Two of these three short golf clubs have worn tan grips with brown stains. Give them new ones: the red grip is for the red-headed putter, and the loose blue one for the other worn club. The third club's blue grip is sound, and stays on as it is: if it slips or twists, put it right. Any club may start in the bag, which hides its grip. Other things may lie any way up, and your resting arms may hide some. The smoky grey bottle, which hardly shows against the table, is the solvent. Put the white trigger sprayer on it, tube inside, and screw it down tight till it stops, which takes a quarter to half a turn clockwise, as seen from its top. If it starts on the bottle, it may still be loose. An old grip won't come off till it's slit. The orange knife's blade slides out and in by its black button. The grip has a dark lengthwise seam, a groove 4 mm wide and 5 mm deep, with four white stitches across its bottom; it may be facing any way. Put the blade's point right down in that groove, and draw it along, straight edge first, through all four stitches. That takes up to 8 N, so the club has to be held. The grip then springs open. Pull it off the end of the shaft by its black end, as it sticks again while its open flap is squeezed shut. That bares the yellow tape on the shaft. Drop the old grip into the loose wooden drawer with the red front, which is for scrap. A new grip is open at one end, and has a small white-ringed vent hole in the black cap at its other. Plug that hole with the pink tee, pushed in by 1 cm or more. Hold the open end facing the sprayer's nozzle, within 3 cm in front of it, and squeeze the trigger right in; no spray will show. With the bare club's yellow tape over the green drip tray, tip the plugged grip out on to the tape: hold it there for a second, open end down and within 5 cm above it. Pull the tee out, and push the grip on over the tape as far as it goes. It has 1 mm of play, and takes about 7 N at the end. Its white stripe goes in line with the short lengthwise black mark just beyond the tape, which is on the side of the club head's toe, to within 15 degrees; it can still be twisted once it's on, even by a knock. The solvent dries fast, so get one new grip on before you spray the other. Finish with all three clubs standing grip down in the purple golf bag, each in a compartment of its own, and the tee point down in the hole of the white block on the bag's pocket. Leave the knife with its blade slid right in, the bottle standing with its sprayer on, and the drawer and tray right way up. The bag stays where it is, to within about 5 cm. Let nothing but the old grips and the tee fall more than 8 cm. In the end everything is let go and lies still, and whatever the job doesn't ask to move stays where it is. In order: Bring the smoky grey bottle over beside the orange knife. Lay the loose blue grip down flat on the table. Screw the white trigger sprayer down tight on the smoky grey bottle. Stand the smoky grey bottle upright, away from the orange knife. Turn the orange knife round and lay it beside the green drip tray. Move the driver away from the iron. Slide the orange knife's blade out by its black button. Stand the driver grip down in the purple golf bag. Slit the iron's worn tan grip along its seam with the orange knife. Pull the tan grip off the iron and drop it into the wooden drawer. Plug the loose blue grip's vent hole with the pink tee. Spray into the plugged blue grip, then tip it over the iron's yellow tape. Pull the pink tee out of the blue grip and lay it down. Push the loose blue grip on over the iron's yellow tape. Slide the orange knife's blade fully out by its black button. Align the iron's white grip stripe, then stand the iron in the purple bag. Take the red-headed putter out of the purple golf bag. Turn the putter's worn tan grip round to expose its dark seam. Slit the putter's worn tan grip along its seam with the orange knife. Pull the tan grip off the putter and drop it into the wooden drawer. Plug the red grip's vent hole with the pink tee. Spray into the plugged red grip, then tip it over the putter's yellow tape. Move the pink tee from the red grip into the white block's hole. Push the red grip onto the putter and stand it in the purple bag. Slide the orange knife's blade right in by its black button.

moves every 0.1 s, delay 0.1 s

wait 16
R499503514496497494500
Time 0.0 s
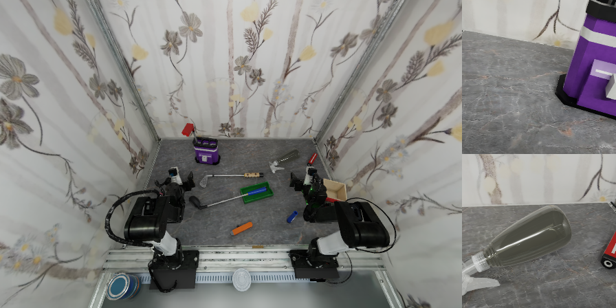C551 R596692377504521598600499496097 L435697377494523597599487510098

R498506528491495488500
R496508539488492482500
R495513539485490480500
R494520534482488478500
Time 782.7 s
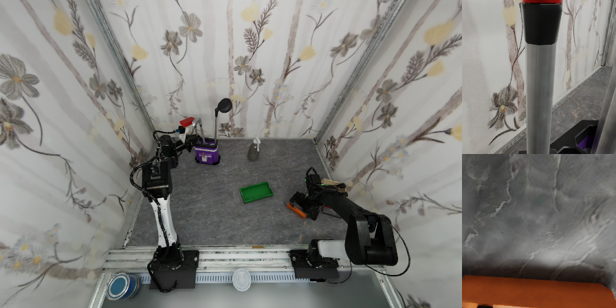C551 R590717336491599509573513432097 L455674428579498561561500421012

R500503497 L499502499
R500502498 L499502499
R500502497
R500502497
R500502497
R500502497
R500502497
R500501498
hold
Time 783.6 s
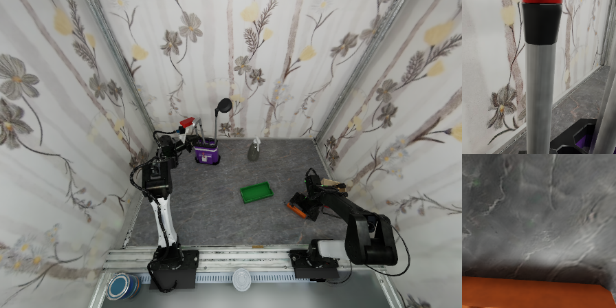C551 R590718335491599508572512432097 L455674427579498561561500421012

hold
hold
L499500501500499500540
L499500501500499500540
L499501501500499500538
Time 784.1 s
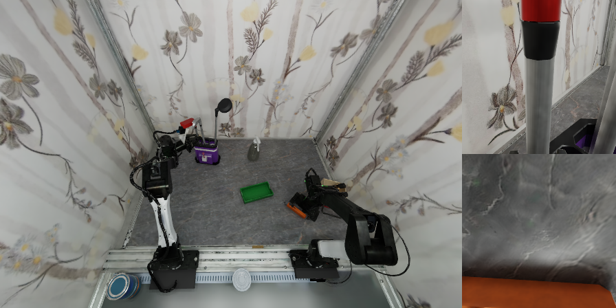C551 R590718335491599508572512432097 L455674427579498561561501421049

L499502501498499500511
L499503501498500499505
L500504500
L500504501497500499500
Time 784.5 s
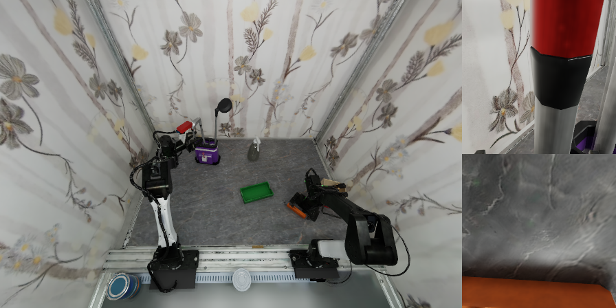C551 R590718335491599508572512432097 L455673427579497561561503421060

L499505501496499499500
L499505501496499499500
L499506501496499499500
L499506501496500499500
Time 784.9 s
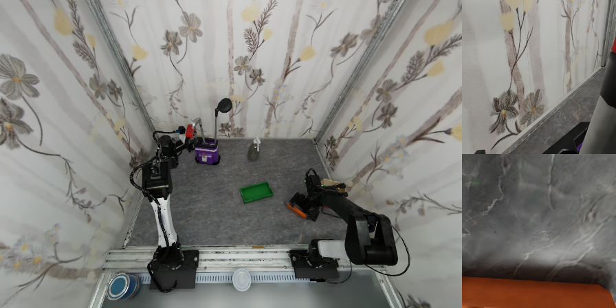C551 R590718335491599508572512432097 L455673427580497561561503421060

L500506501496500499500
L488504492496500499500
L478503485496499499500
L472502480496499499500
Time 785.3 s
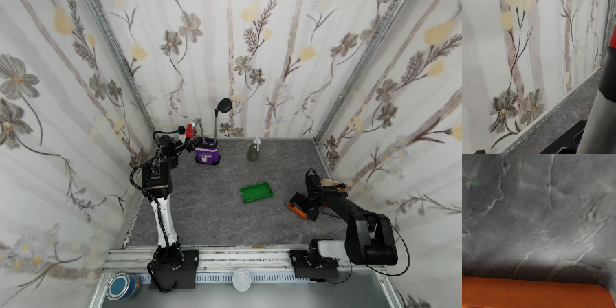C551 R590718335491599508572512432097 L453675426579498561561502421060

L478493483
R500500500500500500471 L486485484
R500500500500500500471 L492482485
R500500500500500500483 L493485485
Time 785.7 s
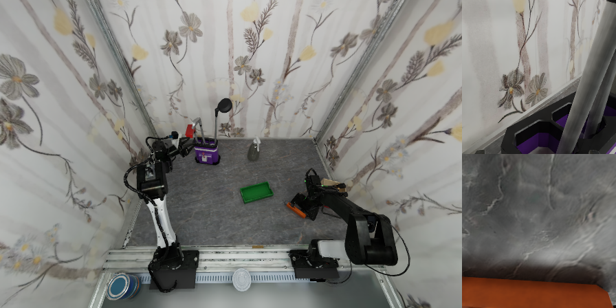C551 R590718335491599508572512432077 L446678422578499562562500422060

R500500500500500500491 L492488486
R500500500500500500491 L492488488
R500500500500500500491 L495486491
L496485492
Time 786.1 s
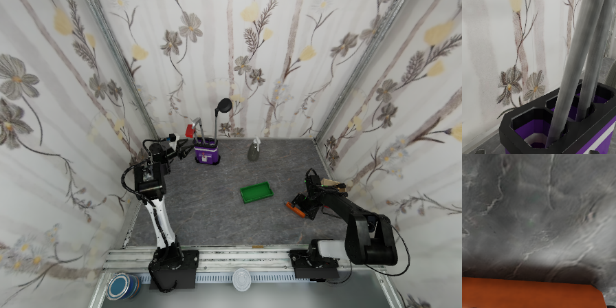C551 R590718335491599508572512432077 L443680419579499562562501421060

L496485491
L495487491
L495487491
L497486494
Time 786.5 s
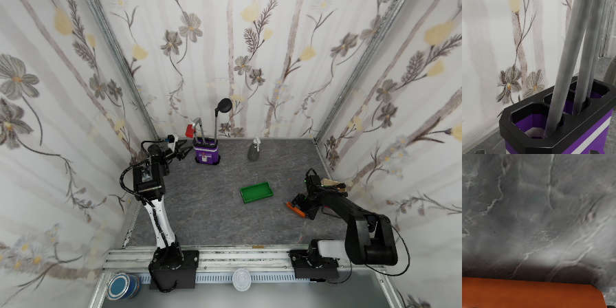C551 R590718335491599508572512432077 L441680417579498562562501421060

L499486495
L500485496
L500485497
L500486497
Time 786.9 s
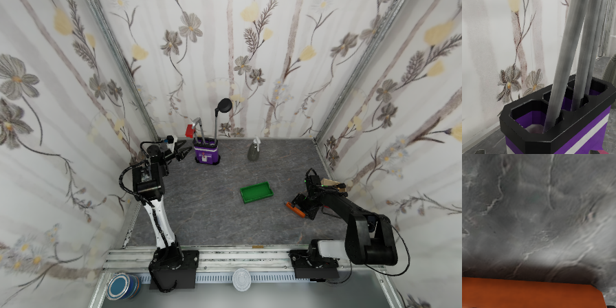C551 R590718335491599508572512432077 L441680416579498561561501421060

L500486497
L500485497
L500486497
L500486497
L500486497
L500486497
L500486497
L500488498
L499494499
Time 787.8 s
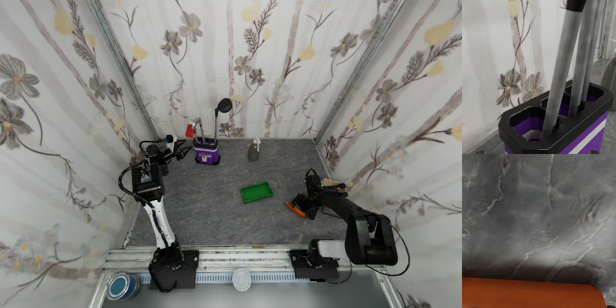C551 R590718335491599508572512432077 L441676416579497561561503421060

L499501500497500499500
L499505501496500499500
L500504501
L500503501
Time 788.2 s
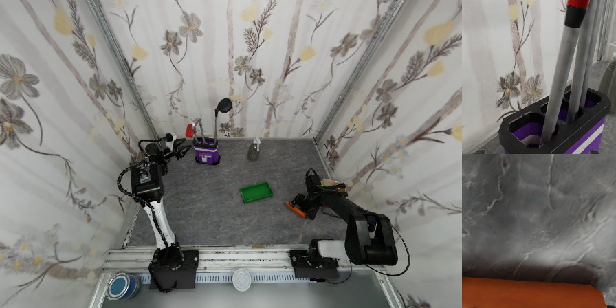C551 R590718335491599508572512432077 L441676416579498561561500421060

hold
hold
R500500500500500500514
R500500500500500500512
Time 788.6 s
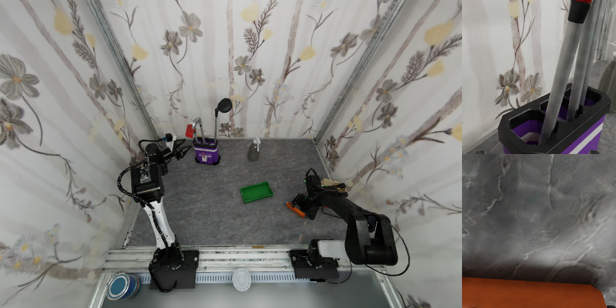C551 R590718335491599508572512432079 L441676416579499561561499421060

R500500500500500500509
hold
hold
hold
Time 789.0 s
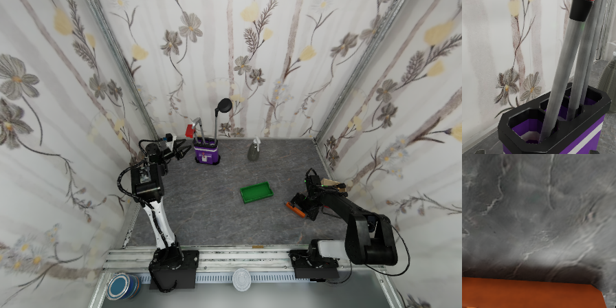C551 R590718335491599508572512432088 L441677416579499561561498421060

R500483500
R500465500
R500459501
R500462500
R500474493
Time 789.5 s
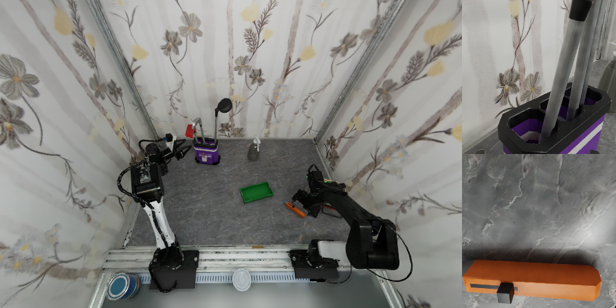C551 R590708338491599511572514432088 L441677416579499561561499421060

R500481491497500500500
R500483494
R500483498
R500485499
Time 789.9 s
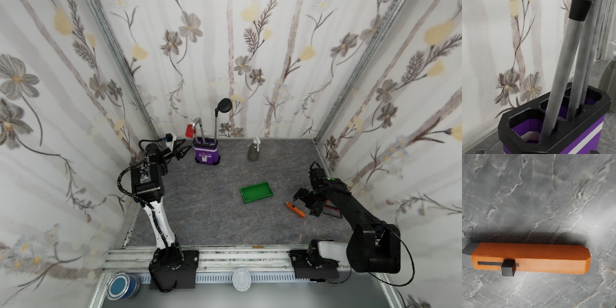C551 R590704336491599507572511432088 L441677416579499561561499421060

R500486499
R500488500
R500489500
R500491501
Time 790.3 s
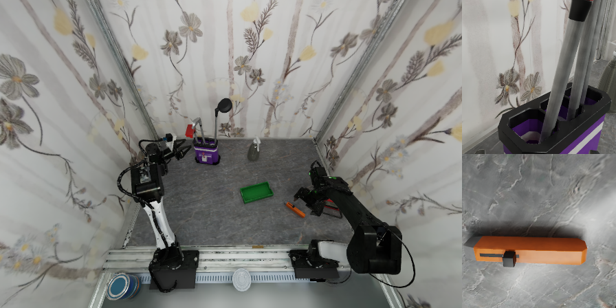C551 R590703335491599506572511432088 L441676416579499561561499421060

R500492501
R500493502
R501493503
R501493503
R500493503
R500493503
R500493503
R500493503
R500493503
R500493503
R500493502
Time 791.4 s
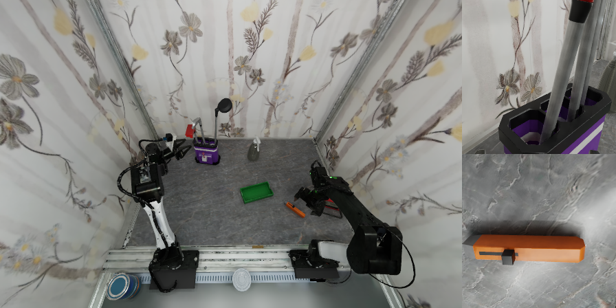C551 R590702335491599507572511432088 L441676416579499561561499421060

R500496501
hold
hold
hold
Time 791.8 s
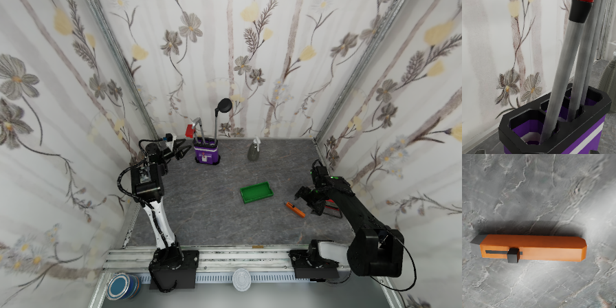C551 R590701335491599508572512432088 L441676416579499561561499421060

hold
hold
hold
hold
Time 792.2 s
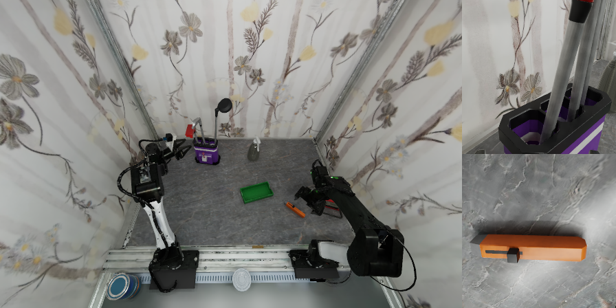C551 R590701335491599508572512432088 L441676416579499561561499421060

hold
hold
hold
hold
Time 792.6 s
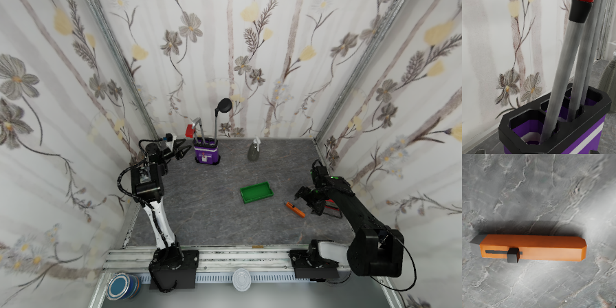C551 R590701335491599508572512432088 L441676416579499561561499421060

hold
hold
hold
hold
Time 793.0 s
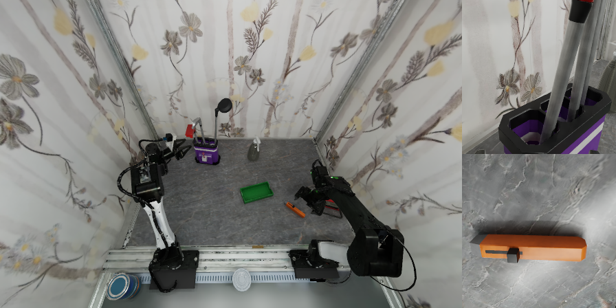C551 R590701335491599508572512432088 L441676416579499561561499421060

done
